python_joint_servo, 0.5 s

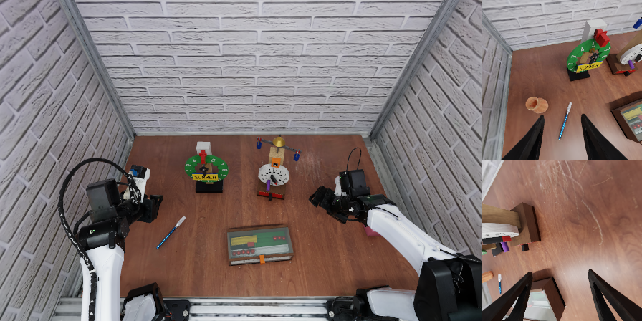R joints 9 75 46 -29 -12 37, 315 -225 114, 47 27 -84, -32 -83 -45, 81. L joints 18 49 50 -43 23 19, 271 320 239, 76 -16 -63, -20 -98 1, 52. Camera -108 50 896, 62 0 -79, 0 -100 0
right.servo_j([0.152, 1.317, 0.808, -0.509, -0.208, 0.652])
right.gripper.move(0.081)
left.servo_j([0.310, 0.854, 0.871, -0.754, 0.401, 0.327])
left.gripper.move(0.052)

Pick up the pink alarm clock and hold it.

right.servo_j([-0.135, 1.461, 1.023, -0.892, -0.257, 0.082])
